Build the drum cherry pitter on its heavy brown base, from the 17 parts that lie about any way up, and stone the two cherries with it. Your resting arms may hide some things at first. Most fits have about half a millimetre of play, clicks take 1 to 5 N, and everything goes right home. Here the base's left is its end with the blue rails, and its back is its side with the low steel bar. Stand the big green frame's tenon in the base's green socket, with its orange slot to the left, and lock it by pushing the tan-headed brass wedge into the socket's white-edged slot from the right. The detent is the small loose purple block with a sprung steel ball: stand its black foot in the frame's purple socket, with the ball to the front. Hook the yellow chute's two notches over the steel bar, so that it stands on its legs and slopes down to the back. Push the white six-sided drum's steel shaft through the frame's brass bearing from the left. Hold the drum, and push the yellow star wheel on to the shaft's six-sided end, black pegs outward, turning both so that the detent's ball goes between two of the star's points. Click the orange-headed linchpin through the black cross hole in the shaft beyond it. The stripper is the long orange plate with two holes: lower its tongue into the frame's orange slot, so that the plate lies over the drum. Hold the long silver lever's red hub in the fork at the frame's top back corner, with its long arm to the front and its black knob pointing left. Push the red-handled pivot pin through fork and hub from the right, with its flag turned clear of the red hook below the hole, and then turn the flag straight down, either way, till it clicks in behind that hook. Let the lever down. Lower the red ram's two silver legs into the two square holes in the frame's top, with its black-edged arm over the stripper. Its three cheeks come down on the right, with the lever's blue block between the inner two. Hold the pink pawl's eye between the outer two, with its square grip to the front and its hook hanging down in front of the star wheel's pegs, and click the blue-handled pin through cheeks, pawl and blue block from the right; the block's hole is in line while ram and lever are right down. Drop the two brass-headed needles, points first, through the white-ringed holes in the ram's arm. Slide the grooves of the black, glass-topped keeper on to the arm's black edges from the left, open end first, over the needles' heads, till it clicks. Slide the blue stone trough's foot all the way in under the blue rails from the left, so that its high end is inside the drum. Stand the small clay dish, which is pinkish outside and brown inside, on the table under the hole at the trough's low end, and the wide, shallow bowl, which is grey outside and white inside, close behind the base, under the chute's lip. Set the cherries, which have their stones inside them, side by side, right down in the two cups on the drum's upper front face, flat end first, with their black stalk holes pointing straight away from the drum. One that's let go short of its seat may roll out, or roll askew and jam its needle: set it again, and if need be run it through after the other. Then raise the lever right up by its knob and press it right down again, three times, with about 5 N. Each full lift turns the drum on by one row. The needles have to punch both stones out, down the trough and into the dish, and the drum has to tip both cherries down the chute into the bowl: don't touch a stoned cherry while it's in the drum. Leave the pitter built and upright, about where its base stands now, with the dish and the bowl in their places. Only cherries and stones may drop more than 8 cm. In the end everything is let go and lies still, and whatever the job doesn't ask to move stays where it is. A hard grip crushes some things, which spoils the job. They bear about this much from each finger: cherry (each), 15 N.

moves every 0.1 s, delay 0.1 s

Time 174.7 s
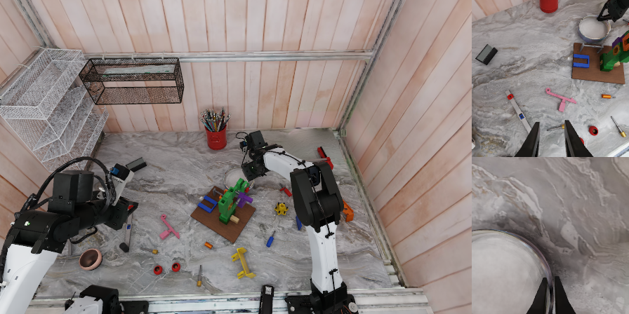C551 R517710400483591538588497547006 L427660337531575558590497456024

R494484504506500505495
R494485503505500505495
R495484502505500504495
R495484502505500504495
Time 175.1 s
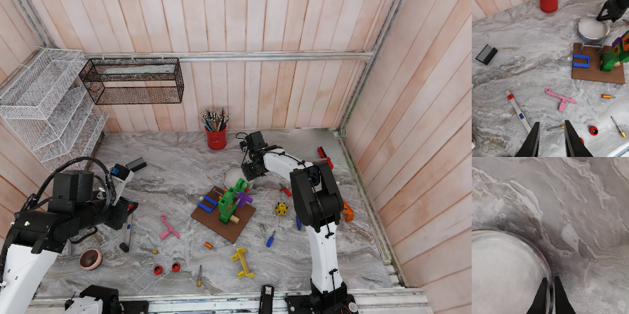C551 R517710400482591539588497547006 L427660337531575558590497456024

R495484502505500504495
R495484502505500504495
R495484501504500504495
R495484501504500504495
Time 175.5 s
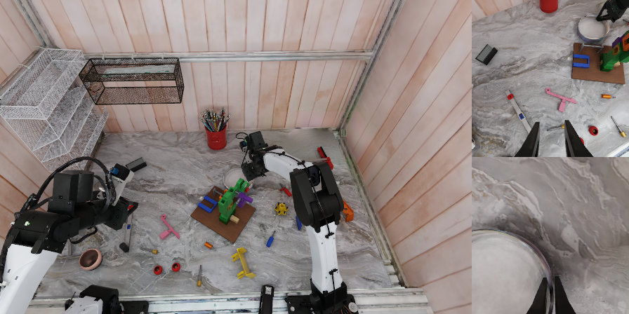C551 R517710400482590539588497547006 L427660337531575558590497456024

R495485501504500504495
R496484501504500504495
R496484501504500503495
R496484501504500503495
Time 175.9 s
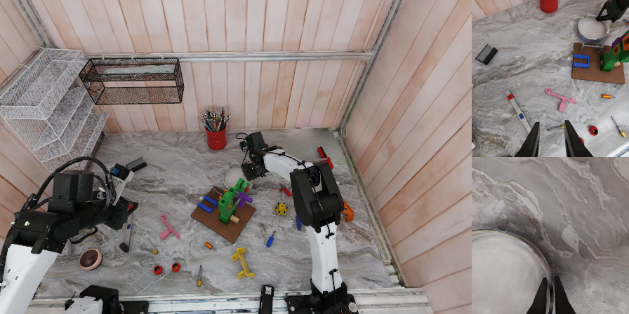C551 R517710400482590539588497547006 L427660337531575558590497456024

R496484501504500503495
R496484501504500503495
R496485501503500503495
R496485501503500503495
R496484501503500503495
R496484501504500503495
R496484501503500503495
R496484501503500503495
R496484501503500503495
R496484501503500503495
R496484501503500503495
R496485501503500503495
R497487501503500503495
R498492501502500502495
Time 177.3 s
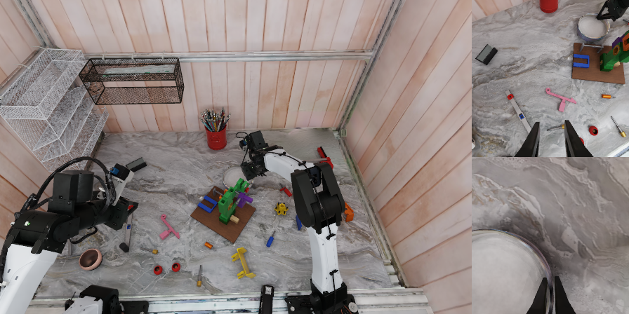C551 R516707400481589542588497547006 L427660337531575558590497456024

R498498500
hold
hold
R497504501501500503495
R497507502502500504495
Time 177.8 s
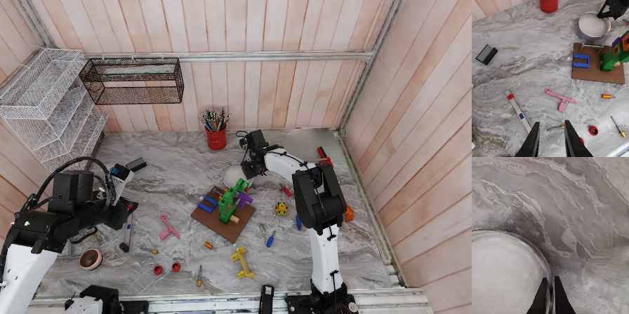C551 R516706400480589542588498547006 L427660337531575558590497456024

R496508503503500504495
R496507505504500505495
R496502507504500504495
R496502507504500504495
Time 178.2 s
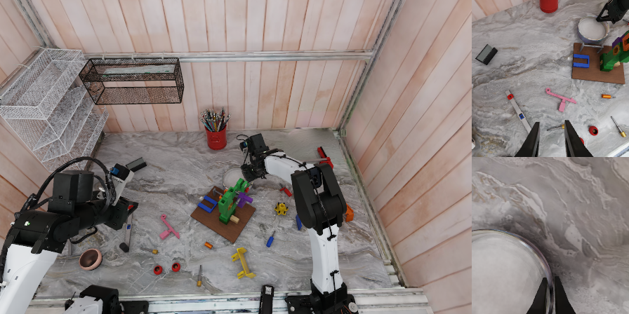C551 R516710399479588542588499547006 L427660337531575558590497456024

R497503507503500503495
R498505506502500503495
R498504505
R499504504
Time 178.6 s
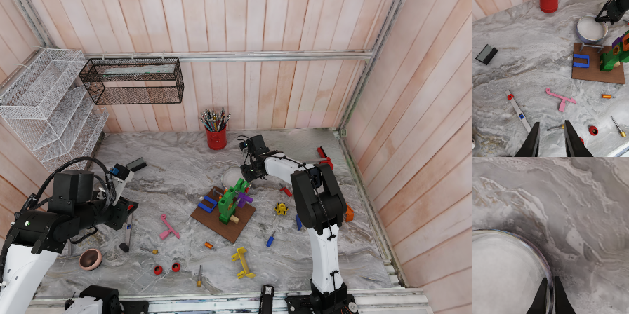C551 R515710400477587544588499547006 L427660337531575558590497456024

R500505503
R500505503
R500505503
R500505503
R500505503
R500505503
R501505502
R501506501
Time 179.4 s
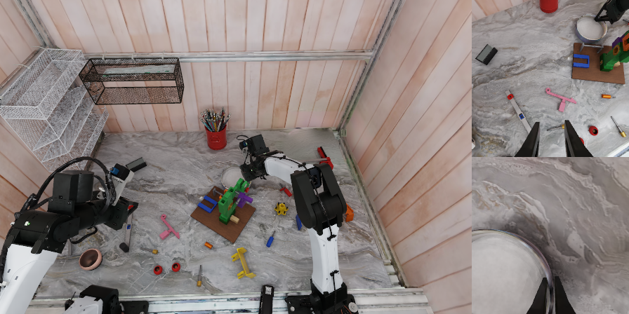C551 R514709401476586545588500547006 L427660337531575558590497456024

R501506500
R501506500
R501506500
R501506500
R501506500
R501506500
R501505499
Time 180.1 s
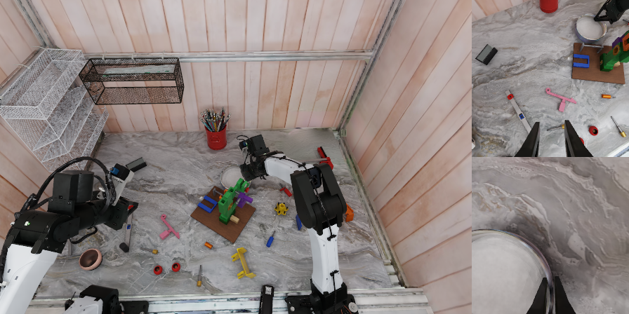C551 R514710401475586545588501547006 L427660337531575558590497456024

R500504499
R501504499
R501504499
R501504499
R501504499
R501504499
R501504499
R501504499
R501502499499500499514 L508501497496501501500
R501500499499501500514 L516503494492501502500
R502492497499501499512 L534504490488506504500
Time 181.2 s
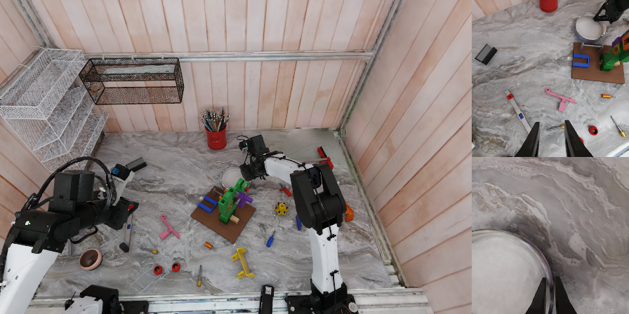C551 R514710401475586545588501547018 L429660336532577555589496454024

R502483496 L545505487486509506500
R505476490498500498500 L555509485484513508500
R508468486 L559513484484514510500
R512455478 L560519484484516513500
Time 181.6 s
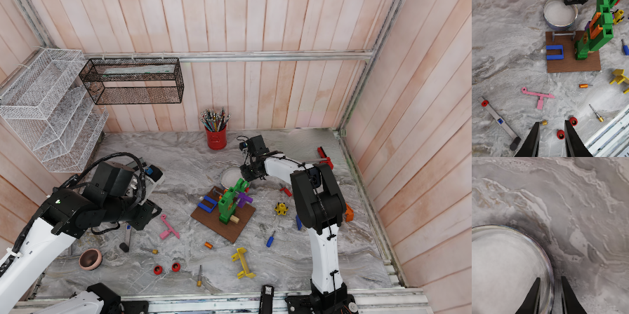C551 R515710399476588542588502547019 L449663333535587534578493438024

R515443470501499500500 L559520483486517514500
R519438460 L557523484487517515500
R522440453500498499500 L555526484489517516500
R526444448500498499500 L550528484490517517500
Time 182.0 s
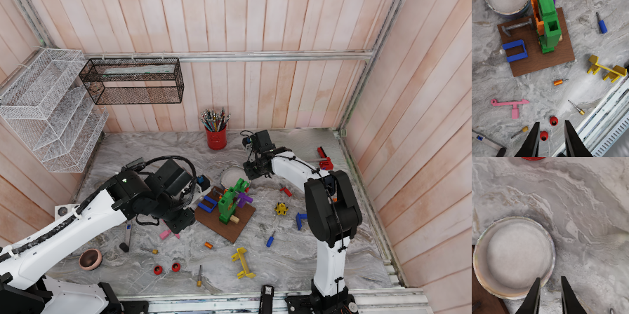C551 R518693391474585545588502547019 L472671328528595513563492423024

R528447444 L546529484492516517500
R529450442500498498500 L541528486493515517500
R528451442500497498500 L537527487495515517500
R529458441501496498500 L531526488496514516500
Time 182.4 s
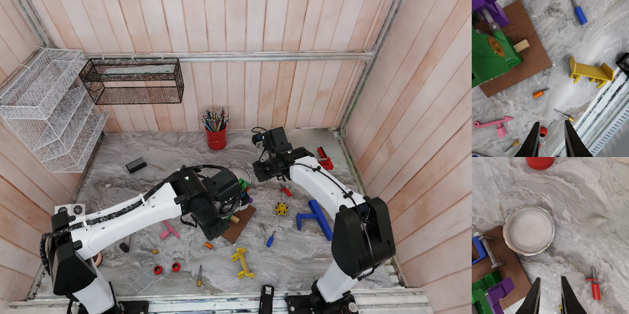C551 R525675377472583549588503547019 L490680325515599502550494413024

R528463442501496498500 L526526489496514516500
R528472442500496498500 L522525491497512514500
R526477444500496498500 L522525493498511513500
R524484447500496498500 L512525494499508510500
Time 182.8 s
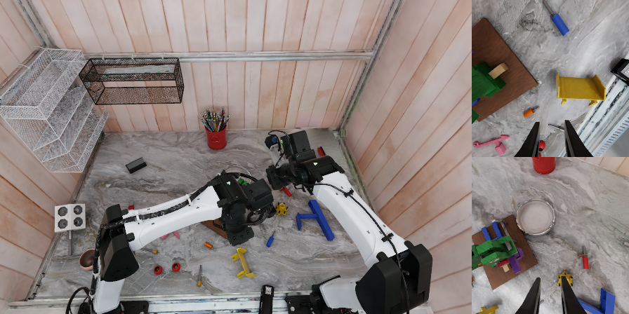C551 R532662362469579552587502548019 L503688323506600498539496408024

R523489449501496498500 L505525495500505507500
R520494453501496498500 L494522495500503506500
R519497456501497498500 L491520497500502506500
R516499462501497498500 L492514497500501505500
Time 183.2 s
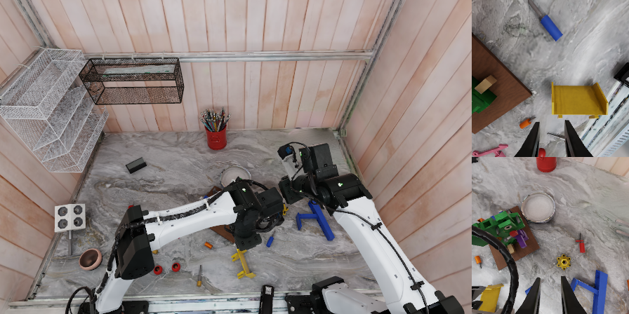C551 R538658350467577555587501550019 L505695322502600497536496407024

R515501465501497497500 L494508498500501504500
R513501472502498497500 L494506497500501504500
R512500476502498498500 L493505497500501504500
R509500483 L492506497499501505500
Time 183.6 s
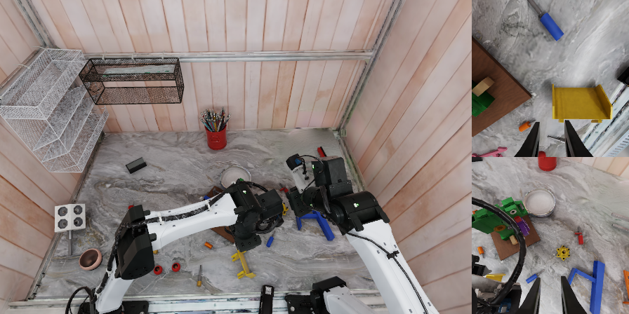C551 R542657342467575558587500550019 L505695322503600497536497407024

R506501488 L492505497499501505500
R503503491499498497500 L492505497499501505500
R503503491499498497500 L493505497500501504500
R503503491499498497500 L493505497500501504500
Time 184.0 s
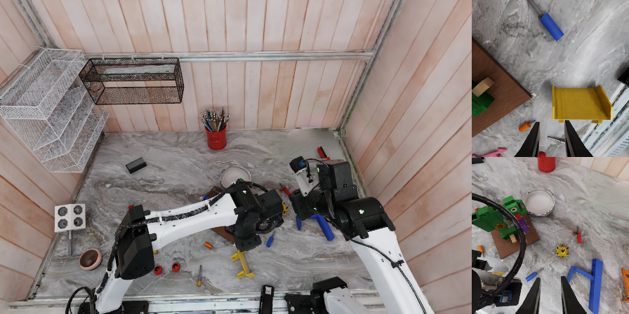C551 R543657342467574558587500550019 L505696322502600497536497407024

R503503492499498497500 L493505497500501504500
R503503492499498497500 L492504497499501505500
R503503492499498497500 L492504497499501505500
R503503492499498497500 L492504497500501505500
R503503492499498498500 L494504497500501504500
R503502493 L494504497500501504500
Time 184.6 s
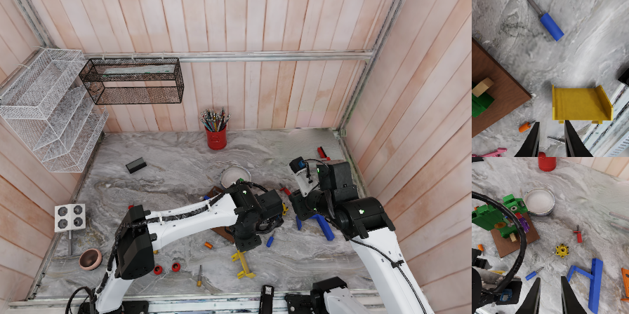C551 R543657341467575557586499551019 L505696323502600497536497407024

R502501494 L493504497500501504500
R502501496 L493504497500501504500
R501501496 L493504497499501504500
R501500497 L492504496499501505500
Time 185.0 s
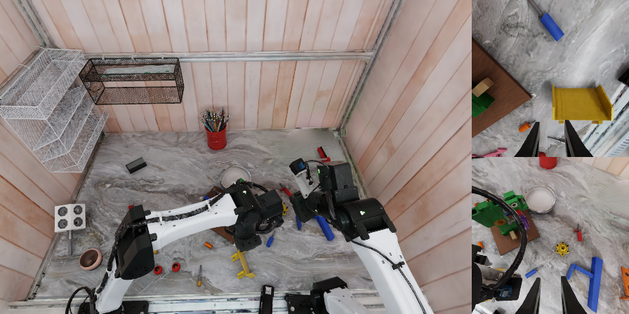C551 R543657340467575557586499551019 L505696323502600497536497407024

R501500497 L492504496499501505500
R501500497 L492504497499501505500
R501500497 L493504497500501504500
R501500497 L494504497500501504500
R501500497 L493504497500501504500
R501500497 L493504497499501504500
R501500498 L492504497499501505500
L492504496499501505500
L493504497499501504500
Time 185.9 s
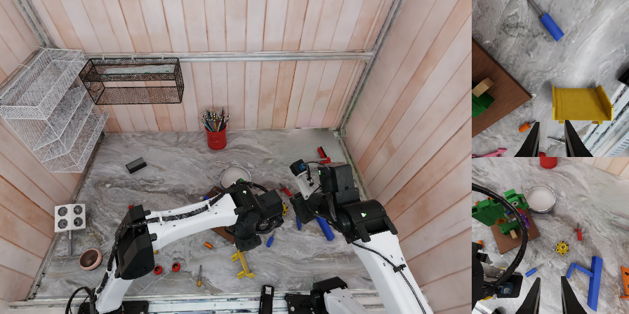C551 R543657339467575557586499552019 L505696323502600497536497407024

L494504497500501504500
L494504497500501504500
L495512497500501503500
L495519497500501503500
L496522497
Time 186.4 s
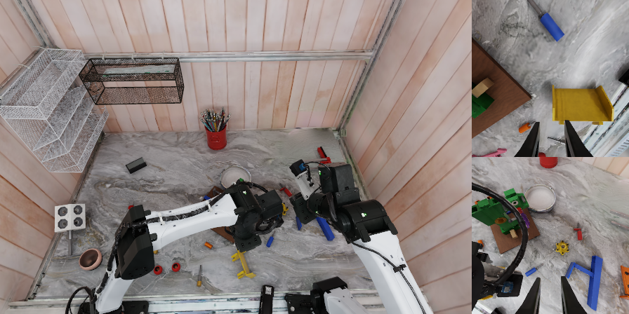C551 R543657339467575557586499552019 L505698323502600497536497407024

L497519498
L497516498
L495517497500501503500
L494516496500501504500
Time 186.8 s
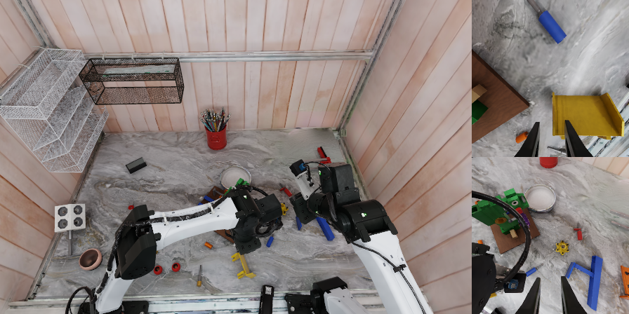C551 R543657339467575557586499552019 L506702323503600498536497407024

L494513496500501504500
L493512496499501504500
L491513495499501505500
L490513495499501506500
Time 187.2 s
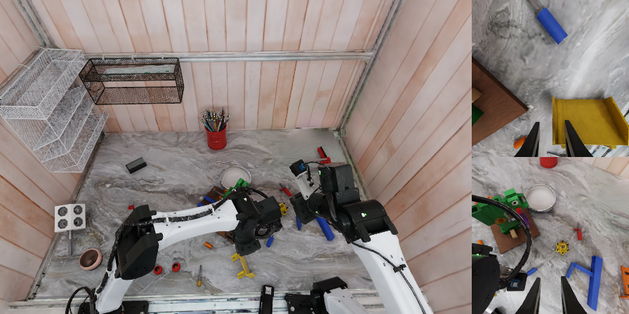C551 R543657339467575557586499552019 L505704322503600498536497407024

L490511495499501506500
L491509495499501505500
L491509495499501505500
L491509495499501505500
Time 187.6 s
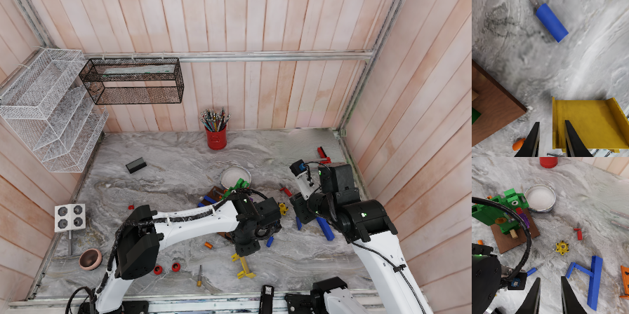C551 R543657339467575557586499552019 L505705322503600497536497407024

L492507496499501505500
L492506496499501505500
L492506496499501505500
L492506496499501505500
L492506496499501505500
L492506496499501505500
L492506496499501505500
L494506496499501504500
L494506497499501504500
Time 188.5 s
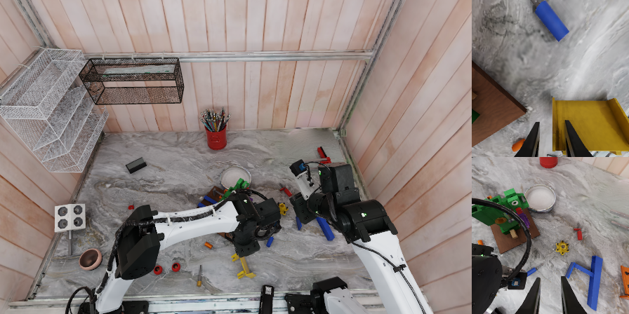C551 R543657339467575557586499552019 L505706322502600497536497407024

L495504497499501503500
L495503498
L495502498
L495502498
L495502498
L496502498
L496502499
L496501499
L497501499
L497501499
L497501499
L497501499
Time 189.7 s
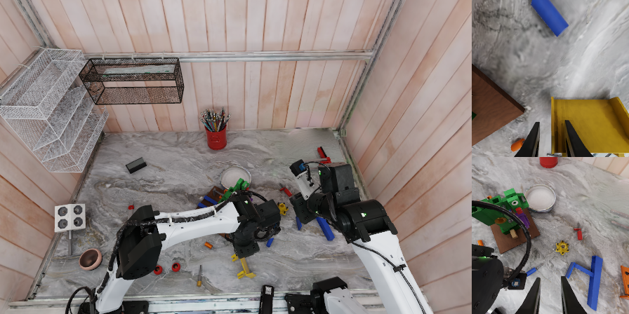C551 R543657339467575557586499552019 L504707322500600497535497406024

L497501499500500502476
L497502499500500502476
L497501499500500502491
L498501499
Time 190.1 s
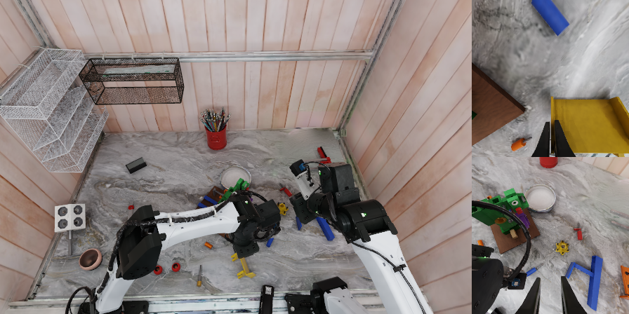C551 R543657339467575557586499552019 L504707322500600497535497406003

L498501499
L498501499
L498501499
L498501499
L498501499
L498501499
L498501499
L498501499
L498501499
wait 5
L497489499
L495476499499499502497
L503463510501496498497
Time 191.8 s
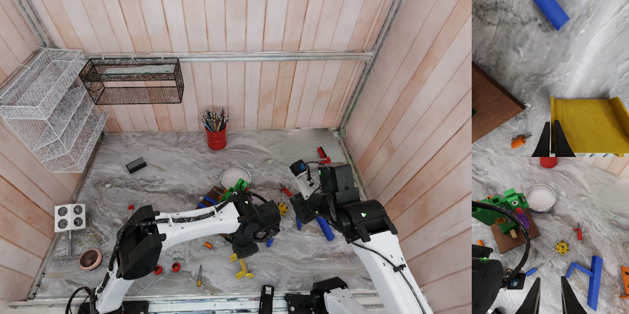C551 R543657339467575557586499552019 L502706321496600496535497406003

L514452522505493492497
L521450537508489486497
L523452546510486483497
L521451555513483481497
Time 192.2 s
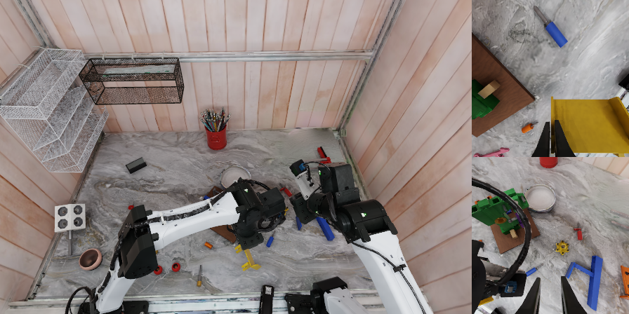C551 R543657339467575557586499552019 L508691328507600502540499408003

L521447559515481478497
L517440560517479476497
L514434561519478473497
L508428564523476471497
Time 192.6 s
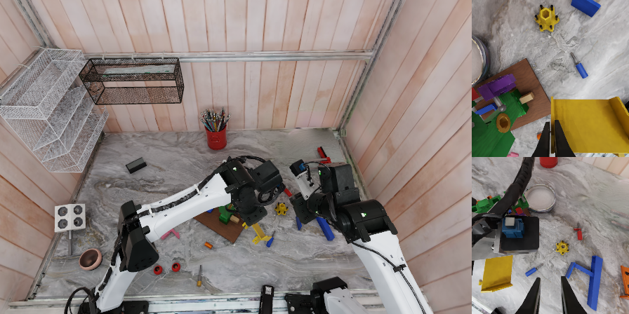C551 R543657339467575557586499552019 L512679343521596517556502417003

L502420566527475468497
L493411562530475466497
L486408558532475465497
L477415553530479468497
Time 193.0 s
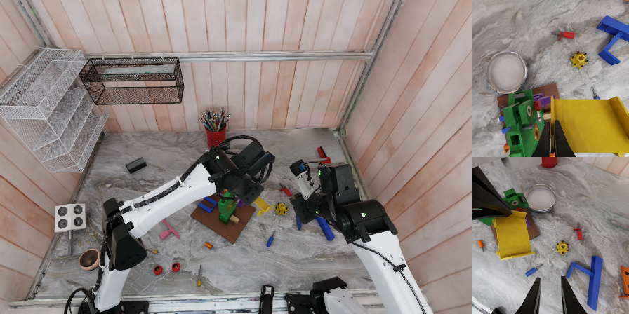C551 R543657339467575557586499552019 L508667357532586541573506432003

L471423551528483471497
L461441549521490478497
L451454551517494484497
L444466556518493488497
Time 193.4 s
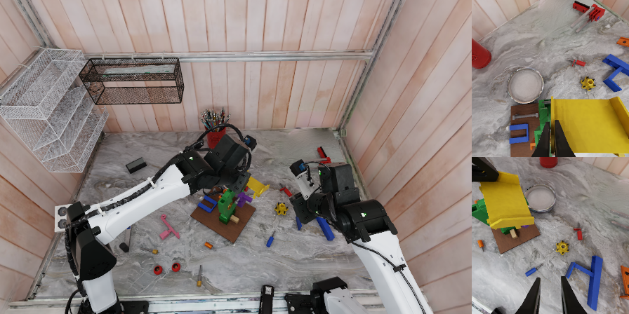C551 R543657339467575557586499552019 L502661363544576549577497436003

L439477557519490491497
L443496550519489495497
L451514543516489498497
L459528537514490501497
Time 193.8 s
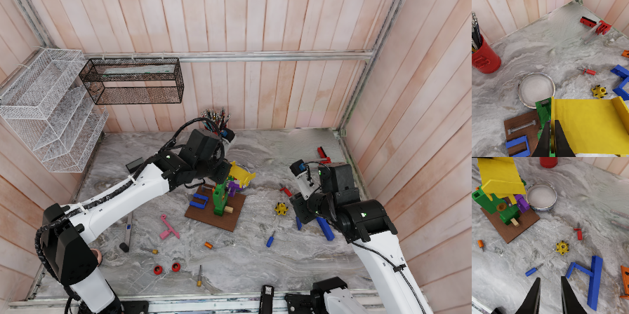C551 R543657339467575557586499552019 L489666373546570555580495440003

L472528531513492499497
L469542530509491502497
L468555531505489504497
L467567529500488507497
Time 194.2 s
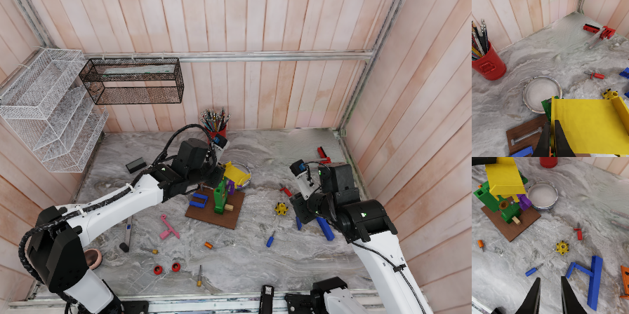C551 R543657339467575557586499552019 L489667376554557562577497436003

L465576524496487509497
L463584517492487511497
L461591510488488513497
L459591505485488515497
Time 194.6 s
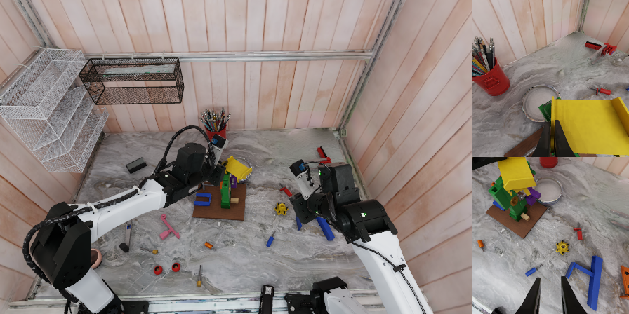C551 R543657339467575557586499552019 L490668381557546568577498437003

L458594502482488517497
L458594500480489519497
L457594498479489520497
L456594496478489520497
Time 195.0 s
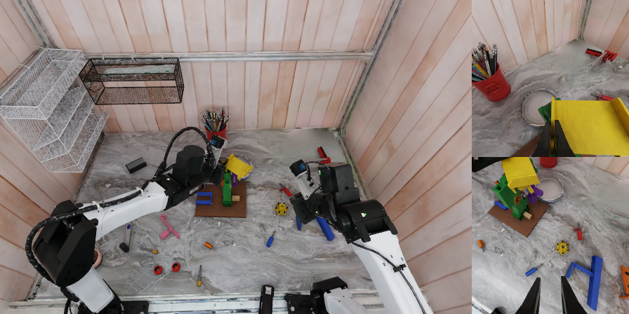C551 R543657339467575557586499552019 L491668382558542570578498437003

L456594495478489521497
L456594495478489521497
L456594495478489521497
L456594495478489521497
L456594495478489521497
L456594495477489521497
L456594495477489521497
L456594495477489521497
L456594495477489521497
L456594495477489521497
L456594494477489521497
L456594494477489521497
L456594494477489521497
L456594495477489521497
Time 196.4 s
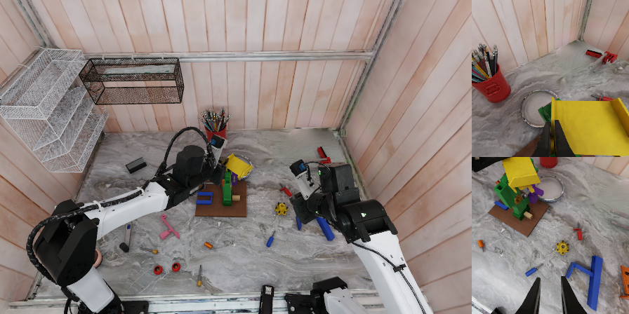C551 R543657339467575557586499552019 L491668383558541571578498437003

L456594494477489521497
L456594494477489521497
L456594494477489521497
L456594494477489521497
L500500500500500500497
hold
L498508500
L495510501498499502497
L495509501498499502497
L494508500498499502497
L494508499498499502497
L494507499498499502497
L494507499498499501497
L498480497504500497497
L502452495510501492497
L501453494509501492497
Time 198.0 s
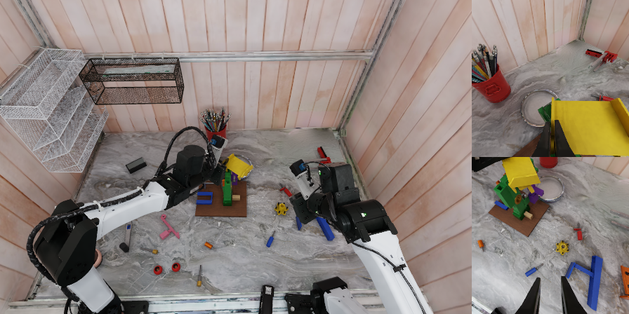C551 R543657339467575557586499552019 L491668382558542570578498437003

L500455493508501493497
L499452494507500493497
L499447494507500493497
L499444492507500493497
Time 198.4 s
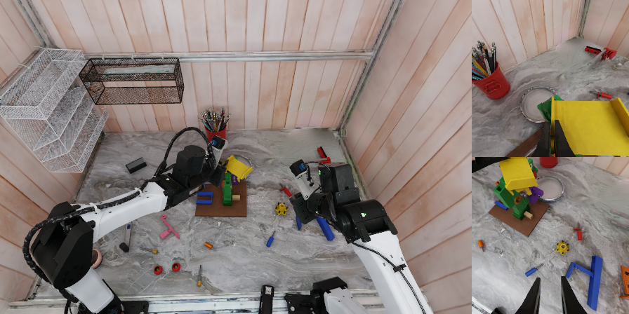C551 R543657339467575557586499552019 L491667380557545569578499437003

L500442490507500493497
L498448490506500494497
L497454493504498495497
L495460496503498495497
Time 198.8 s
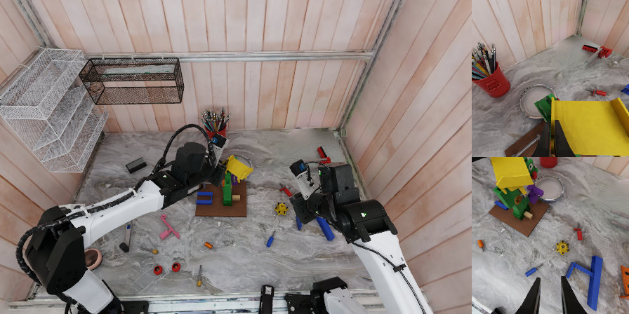C551 R543657339467575557586499552019 L491663377556548568577499437003

L495463496503498496497
L497462497505498494497
L498460499507498493497
L499460500508499492497
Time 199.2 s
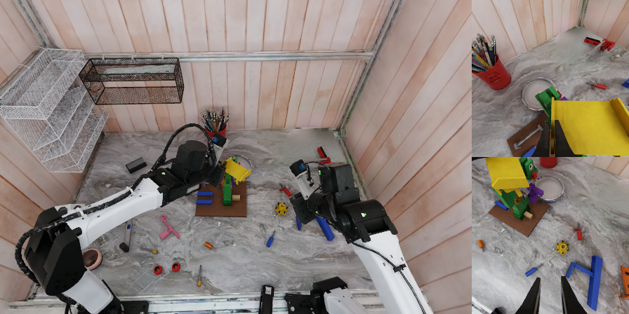C551 R543657339467575557586499552019 L490664376553553566578499438003

L500460501509499491497
L500460502509499491497
L500460502509499491497
L500460502509499491497
L500460502509499491497
L500460502509499491497
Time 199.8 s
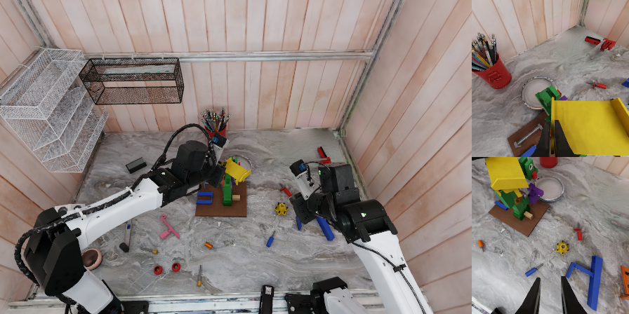C551 R543657339467575557586499552019 L489664376553553566579499438003

L500462502508500492497
L502469503507500493497
L503480504505500495497
L503490504503500496497
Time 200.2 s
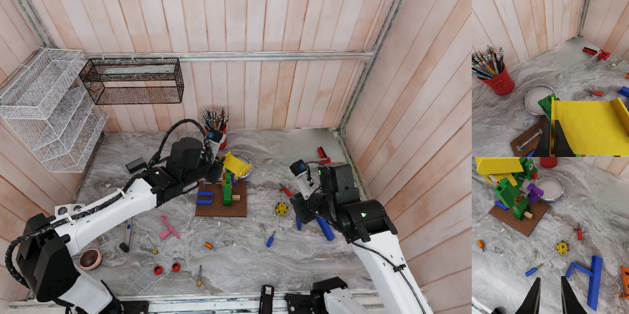C551 R543657339467575557586499552019 L489656375555547569579498438003

L502493503503500497497
L503493503503500497497
L502493503503500498497
L502494503502500498497
